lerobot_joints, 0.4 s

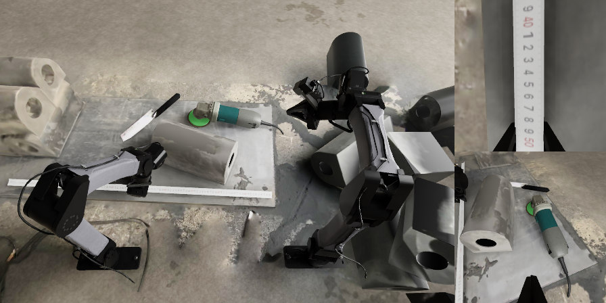R joints -8 99 98 -62 -55 -59, 400 -254 289, 37 78 -51, 90 -43 -1, 0. L joints -28 96 54 -54 -19 -115, 240 285 36, 5 36 -93, 100 -6 3, 24. Camera -107 -39 904, 51 -1 -86, -1 -100 1
{"right_j1.pos": -7.9, "right_j2.pos": 98.7, "right_j3.pos": 97.5, "right_j4.pos": -62.5, "right_j5.pos": -54.7, "right_j6.pos": -59.1, "right_grip.pos": 0, "left_j1.pos": -27.8, "left_j2.pos": 96.1, "left_j3.pos": 53.5, "left_j4.pos": -54.4, "left_j5.pos": -19.3, "left_j6.pos": -115.5, "left_grip.pos": 27}

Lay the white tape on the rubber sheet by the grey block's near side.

{"right_j1.pos": -7.9, "right_j2.pos": 98.7, "right_j3.pos": 97.5, "right_j4.pos": -62.5, "right_j5.pos": -54.7, "right_j6.pos": -59.1, "right_grip.pos": 0, "left_j1.pos": -28.8, "left_j2.pos": 98.4, "left_j3.pos": 53.7, "left_j4.pos": -54.7, "left_j5.pos": -18.9, "left_j6.pos": -116.8, "left_grip.pos": 43}
